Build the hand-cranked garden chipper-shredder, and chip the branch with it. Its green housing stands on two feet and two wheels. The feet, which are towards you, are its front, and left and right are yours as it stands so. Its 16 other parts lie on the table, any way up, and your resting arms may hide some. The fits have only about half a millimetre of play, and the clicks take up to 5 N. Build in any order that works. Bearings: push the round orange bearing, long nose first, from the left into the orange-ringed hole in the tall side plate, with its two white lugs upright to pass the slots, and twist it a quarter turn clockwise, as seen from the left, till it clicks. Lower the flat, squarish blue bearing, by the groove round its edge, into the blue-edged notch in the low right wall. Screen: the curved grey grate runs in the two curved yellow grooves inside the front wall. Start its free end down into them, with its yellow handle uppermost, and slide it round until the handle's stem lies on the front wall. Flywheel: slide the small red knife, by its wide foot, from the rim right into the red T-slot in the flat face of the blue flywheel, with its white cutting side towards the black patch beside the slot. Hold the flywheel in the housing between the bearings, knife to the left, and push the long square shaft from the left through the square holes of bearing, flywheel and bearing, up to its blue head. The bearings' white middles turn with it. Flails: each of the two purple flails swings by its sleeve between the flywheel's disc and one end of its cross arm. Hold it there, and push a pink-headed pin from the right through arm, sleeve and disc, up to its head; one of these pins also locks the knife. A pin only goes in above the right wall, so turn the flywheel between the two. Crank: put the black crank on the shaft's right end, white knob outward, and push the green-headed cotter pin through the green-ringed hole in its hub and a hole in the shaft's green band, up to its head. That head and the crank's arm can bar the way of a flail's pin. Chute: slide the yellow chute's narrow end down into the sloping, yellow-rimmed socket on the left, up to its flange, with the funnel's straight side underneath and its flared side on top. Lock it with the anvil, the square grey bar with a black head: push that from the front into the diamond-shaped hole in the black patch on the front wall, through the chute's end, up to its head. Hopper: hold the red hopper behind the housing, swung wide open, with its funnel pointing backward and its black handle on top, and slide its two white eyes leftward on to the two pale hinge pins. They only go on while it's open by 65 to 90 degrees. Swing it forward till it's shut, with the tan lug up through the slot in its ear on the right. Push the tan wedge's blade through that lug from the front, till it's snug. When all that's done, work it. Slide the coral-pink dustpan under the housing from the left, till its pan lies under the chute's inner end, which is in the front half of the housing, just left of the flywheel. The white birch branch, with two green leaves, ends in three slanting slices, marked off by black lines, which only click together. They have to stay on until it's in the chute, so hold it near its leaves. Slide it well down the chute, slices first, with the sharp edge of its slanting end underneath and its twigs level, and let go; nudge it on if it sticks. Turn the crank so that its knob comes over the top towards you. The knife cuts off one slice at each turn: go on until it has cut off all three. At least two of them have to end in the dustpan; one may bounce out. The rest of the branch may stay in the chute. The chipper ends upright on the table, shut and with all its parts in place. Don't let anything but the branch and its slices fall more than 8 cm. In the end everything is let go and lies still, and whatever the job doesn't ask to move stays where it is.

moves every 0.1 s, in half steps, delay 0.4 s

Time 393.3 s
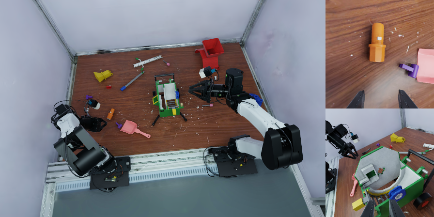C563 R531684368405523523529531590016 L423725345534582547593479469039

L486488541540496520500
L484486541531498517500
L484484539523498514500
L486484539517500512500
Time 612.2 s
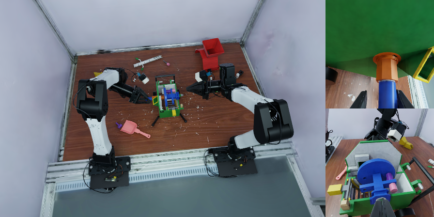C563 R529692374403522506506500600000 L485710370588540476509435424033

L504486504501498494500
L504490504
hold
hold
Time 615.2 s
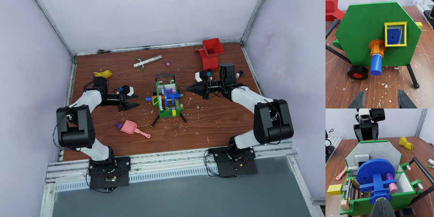C563 R529692374403522506506500600000 L471704367591537519515515402038

L505490512568504506500
L511488513568506506500
L515486513568508506500
L517484516566508506500
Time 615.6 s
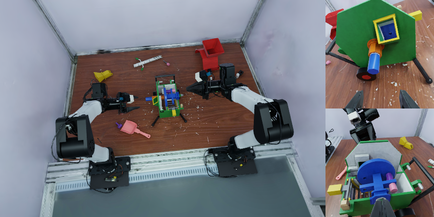C563 R529692374403522506506500600000 L471705365590533528514540409042

L519482516562508506500
L519484516546506504500
L519490516532504503500
L519496514520502502500
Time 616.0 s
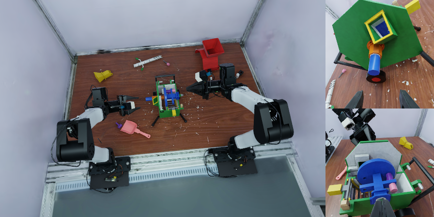C563 R529692374403522506506500600000 L472706366590527534510563423042

L519502512512500501500
L515502509506498501500
L507502509504496500500
L503504508502494500500
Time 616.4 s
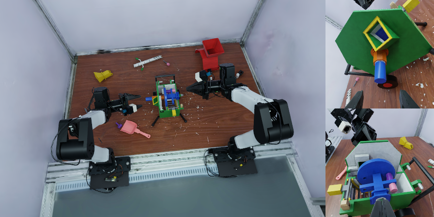C563 R529692374403522506506500600000 L475704367591522535507576435042

L501506506502494502500
L501508506500494502500
L501508506500494502500
L499506506500494502500
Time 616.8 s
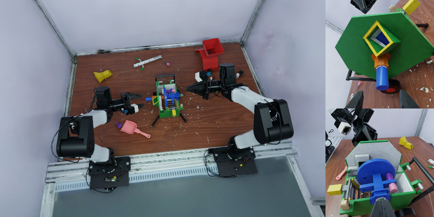C563 R529692374403522506506500600000 L477704368592520534506577437042

L500504504
L498502504
hold
hold
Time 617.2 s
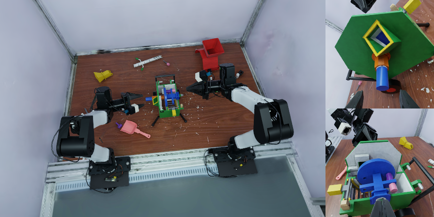C563 R529692374403522506506500600000 L477704368591520535507577437042

hold
hold
L514504503
L525506508
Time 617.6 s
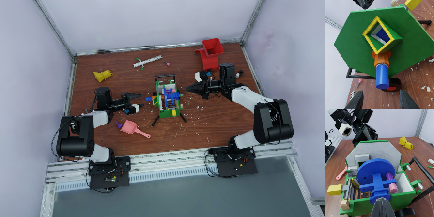C563 R529692374403522506506500600000 L477705369591521536507577437042

L525506508
L521504512
L517500514
L519502514
L515500511
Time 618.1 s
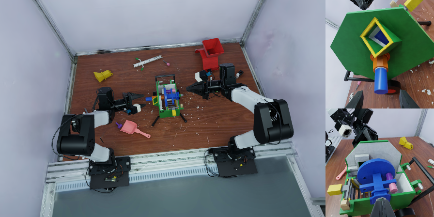C563 R529692374403522506506500600000 L480706369591521535506577436042

L513500513
L513498513
L515498513
L515496513
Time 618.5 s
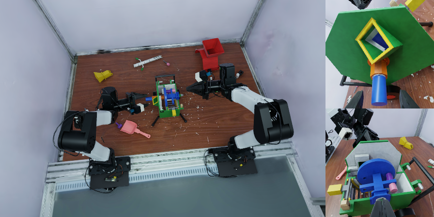C563 R529692374403522506506500600000 L483707370591522535506576436042

L509494513
L505492512
L501490512504498498460
L501490510504498498460
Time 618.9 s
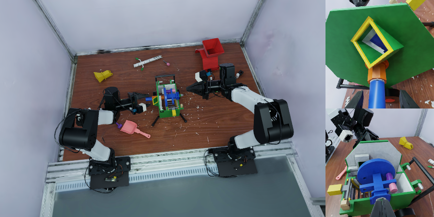C563 R529692374403522506506500600000 L485708371591522535507576435042

L501494506502500500479
L502500500500500500483
L502500500500500500483
L502500500500500500483
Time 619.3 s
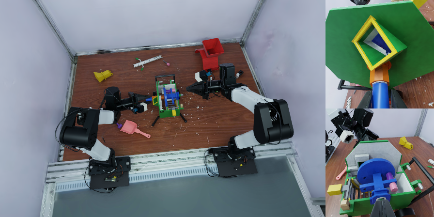C563 R529692374403522506506500600000 L485707372591521537508578437018

hold
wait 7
L498504500488500499490
L496508498478500498490
L496510496468500497490
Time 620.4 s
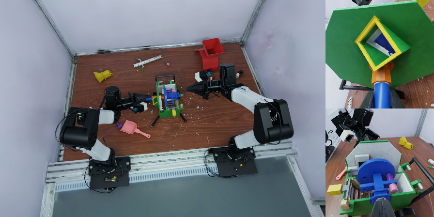C563 R529692374403522506506500600000 L485707372591521537508577437018

L497512494462500499490
L497514490458500498490
L497516488456500498490
L497516486448500497490
L497514486442500497490
L497514486436500494490
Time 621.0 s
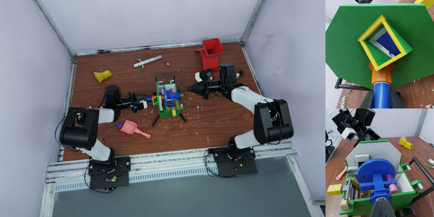C563 R529692374403522506506500600000 L486707372591524534509569428018

L497512484436500494490
L497510484436500494490
L497510484434502494490
L497508484434502494490
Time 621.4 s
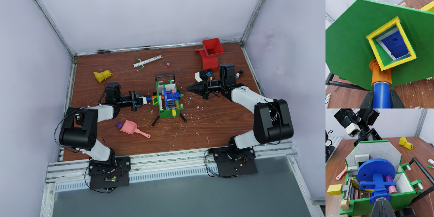C563 R529692374403522506506500600000 L486707372592528528510552415018

L497508484434502494490
L498506482436500494490
L498504482436500492490
L497504484438500492490
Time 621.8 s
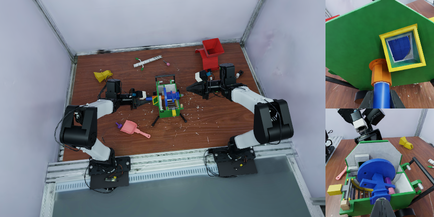C563 R529692374403522506506500600000 L486707372593532520511527404018

L497502486438500492490
L497500488440500493490
L497500492442500493490
L497498494448500493490
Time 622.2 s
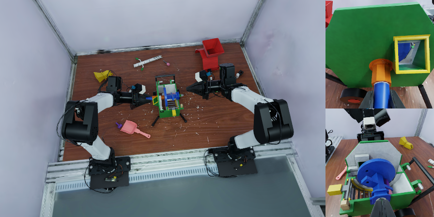C563 R529692374403522506506500600000 L486708371594533511511501401018

L496498496454500494490
L496498498464500497490
L496498500472500497490
L496498500482498498490
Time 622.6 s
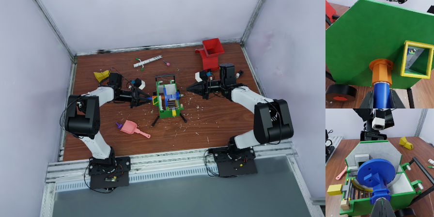C563 R529692374403522506506500600000 L486708371595532502511475404018

L496498500488498499490
L496498500494498499517
L496498500494498499517
L496498500494498499515
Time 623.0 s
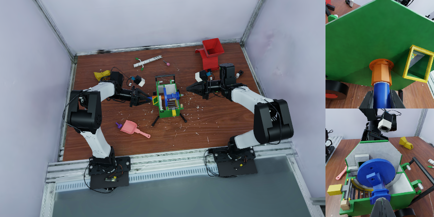C563 R529692374403522506506500600000 L486708371595531497510461409018

L496496500
L496496500
L496496500
L498496500
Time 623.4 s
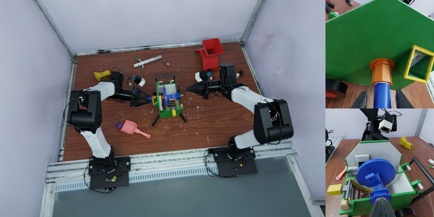C563 R529692374403522506506500600000 L486708371595532497511460409033

L500496500
L500494502
L500494502
L500496502
hold
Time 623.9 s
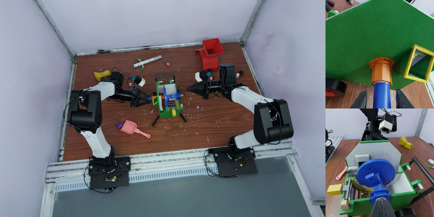C563 R529692374403522506506500600000 L486708371595532497511459410033

hold
R494496526498508496514 L496496500
R487490551497518492507 L492494497498502496500
R485486579493526487507 L488494499
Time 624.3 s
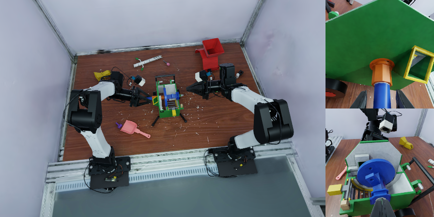C563 R529692374403522506506500600000 L486708371595532497511459410033

R486484593493532485500 L488494499
R488486589493534485500 L490494495
R490500589491536485506 L491494493
R492510592489538483506 L488494495
R494514590489536485500 L488496497
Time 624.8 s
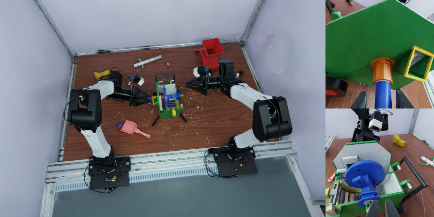C563 R528689383405526515515500599008 L484707371595530496510457410033

R494524590489536485506 L488496497
R496534588489536485506 L490496495
R494540588489536485500 L490496495
R494548586491534485505 L488496495
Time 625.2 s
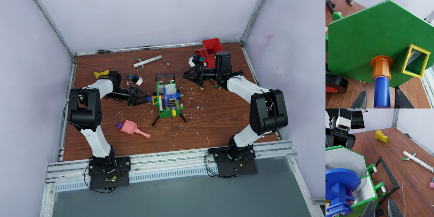C563 R526689397410534528531501595014 L483706371595530496510457410033

R492550584495534486505 L488496495
R493550582497532488500 L488494495
R489552581499532488505 L488494495
R487550581501530490505 L488494495
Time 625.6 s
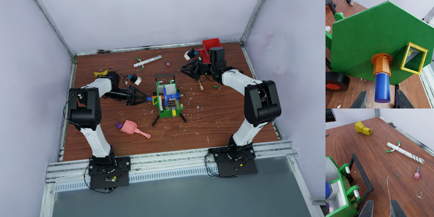C563 R525696409419543539545504589021 L481706371595530496510457410033

R487548579503530490500 L488496495
R483550577503530490505 L486492495500498500500
R481550575503530490505 L482488494500496502500
R479550574503530492500 L480484496500494502500
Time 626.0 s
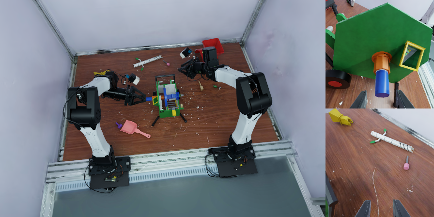C563 R524707420428551547557504582027 L479705372595530496510458410033

R478546570503528492505 L490468497
R478538562505526492505 L500456496
R479528554505524494500 L506446497504500504500
R482520547504520496500 L508448497
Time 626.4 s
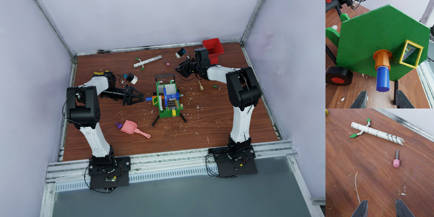C563 R522717428436556553565502576031 L477705372595530498511457411033

R486514539504518498500 L507458493
R489512533504514498500 L509466491
R490510525504510498500 L509468489500504504500
R486510523504508500500 L511466491501504506500
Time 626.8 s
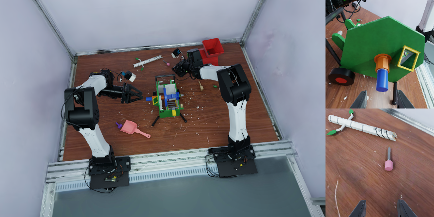C563 R518725437446560559573499568036 L476700373595530500514457411033

R486510521504506500500 L509466491501504506500
R484510519502506500500 L509470489501504506500
R484508521504506500500 L507472489501504506500
R486506517502506500500 L507476489501502506500
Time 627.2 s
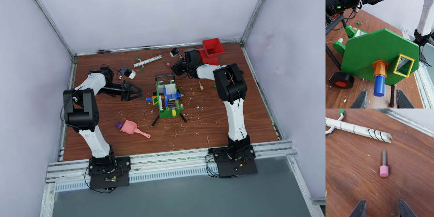C563 R517727440449561561576498565036 L477696374595530500514456411033

R489506511 L505480488501502506500
R493506507 L505486488503502506500
R493506505 L503488488503502506500
R493506505 L503488488505504507500
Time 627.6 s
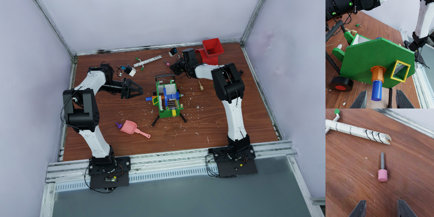C563 R515728442450560562576498565036 L477693375595530499513456411033

R494504503 L503490488505504507500
R496502502 L503490488505504507500
L503492490506502505500
R500498502 L503496494506502505500
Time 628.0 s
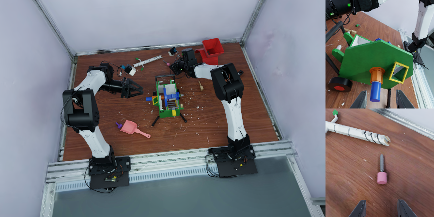C563 R515729443450560562577498564036 L477693374595530499514454412033

hold
L500506500
L500506500
hold
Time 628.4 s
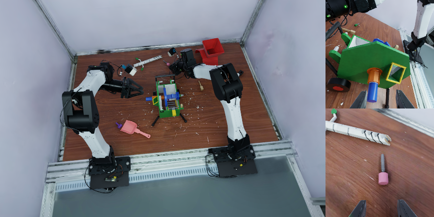C563 R514729443451561563578498563036 L478691373595532499513457411033

hold
hold
R510490499499500506500
R523482494499500510500
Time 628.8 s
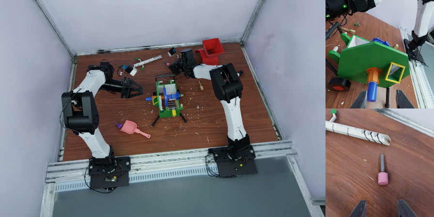C563 R514729443451561563578498563036 L478691373594533498514457411033

R518488496499500508500
R510492497497498506500
R502486504
R493488507501498506500
R493490507
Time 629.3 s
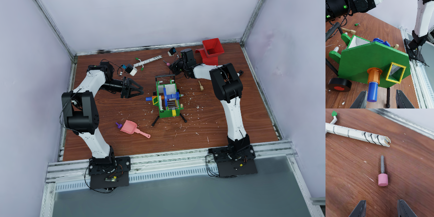C563 R515730443450560562578499563036 L478691373594533499514458410033

R495496506
hold
hold
hold
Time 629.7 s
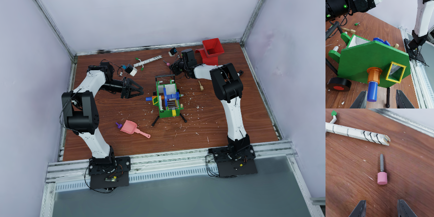C563 R514729444450559563578500563036 L478691373594533499514457411033

hold
hold
hold
hold
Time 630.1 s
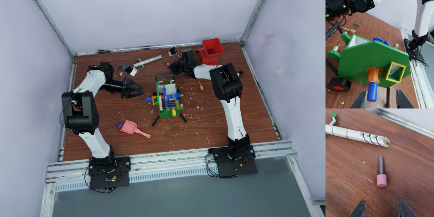C563 R514729444449559563578500563036 L478691373594533499514457411033

hold
R504498502
R504498502
R504498502
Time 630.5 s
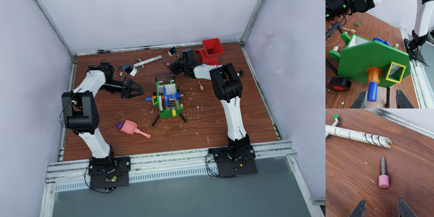C563 R514729444448559562577501563036 L478691373594533499514457411033

hold
hold
hold
hold
R496504504505498492500
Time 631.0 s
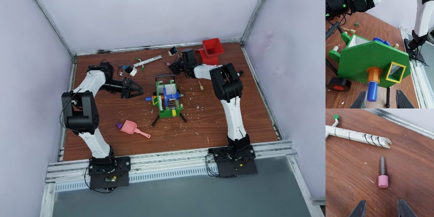C563 R514729444448558562577501563036 L478691373594533499514457411033

R493510509509498487500
R489516515516498479500
R486526517519496472500
R486530517516496473500
R483524514514496479500
R485516511511498485500
R489512509509500489500
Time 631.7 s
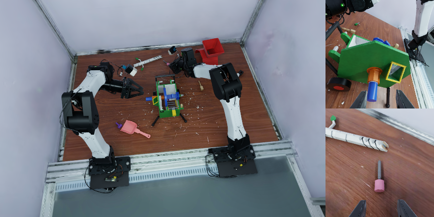C563 R514730447451558565577494563036 L478691373594533499514457411033

R487512509507500493500
R485514511505498494500
R483516511503498494500
R486516505503498494500
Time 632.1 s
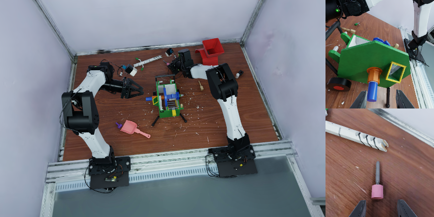C563 R513733449454558567576487564036 L478691373594533499514457411033

R488514499501498494500
R491514493501498494500
R491512493501498494500
R493512491501498494500
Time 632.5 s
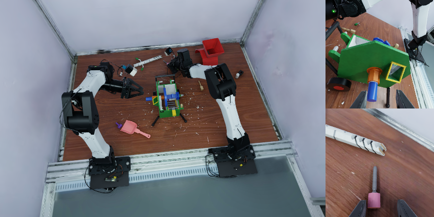C563 R511733452454557568576486563036 L478691373594533499514457411033

R493512491501498494500
R493512493501498494500
R497510494
R500508496
R504504498
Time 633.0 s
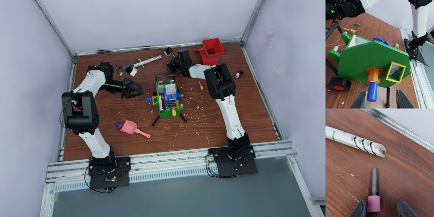C563 R511734452454557568576485564036 L478691373594533499514457411033

R504502500
R504502498
R502502498
hold
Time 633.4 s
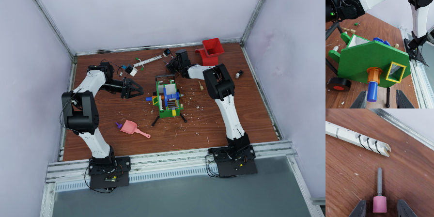C563 R510735451455557568575483564036 L478691373594533499514457411033

hold
R502502498
R502502498
R502502498
hold
R502502498498500500464
R500500500498500500464
R500500498498500500485
R500502498500500500486
R500500500500500500486
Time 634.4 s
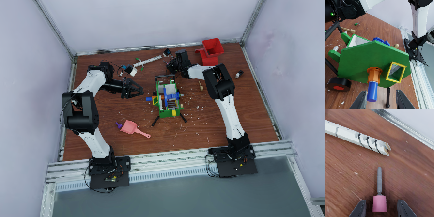C563 R510735451455558568575483564015 L478691373594533499514457411033

R500500500500500500486
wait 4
L492504499494494503500
L484508497487486507500
L473514491477478512500
L465512491474470518500
L454508494476466524500
L450510493474464526500
L448516495471464528500
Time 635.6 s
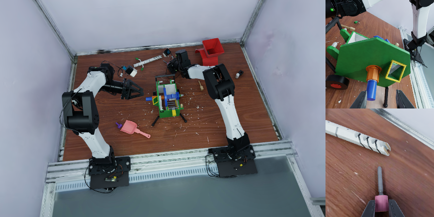C563 R510735451455558568575483564015 L478693372594533498516452414034

L446520493469462529500
L444522493469462531500
L443520491469462531500
L441518491467462531500
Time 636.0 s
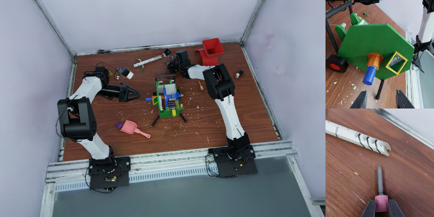C563 R510735451455558568575483564015 L472695369591541507533439428034

L439520488465462531500
L439520484465462531500
L440520480463462531500
L438520478463462531500
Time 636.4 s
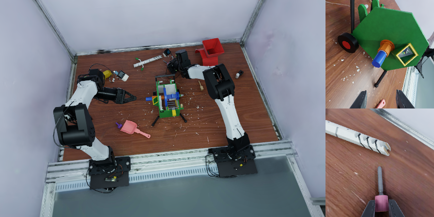C563 R510735451455558568575483564015 L466698367585551513548433444034

L438520478463460529500
L438520478463460531500
L438520478463462531500
L438520476463462531500
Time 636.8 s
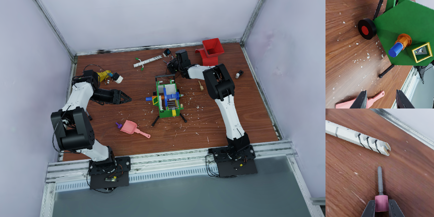C563 R510735451455558568575483564015 L458701365576563516565431468034

L438518478463462531500
L438516480465460533500
L439514482465460533500
L439514484467460533500
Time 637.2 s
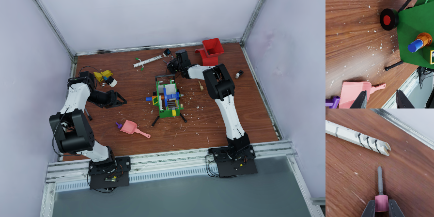C563 R510735451455558568575483564015 L451705362566573514575434493034

L439514484467460533500
L443518485465462533500
L445520485465462533500
L449524485463462533500
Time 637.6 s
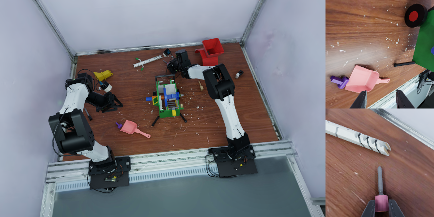C563 R510735451455558568575483564015 L446708359556582509580443518034

L451528484463460533500
L457530484463460535500
L459530486463460535500
L467534485461462535496
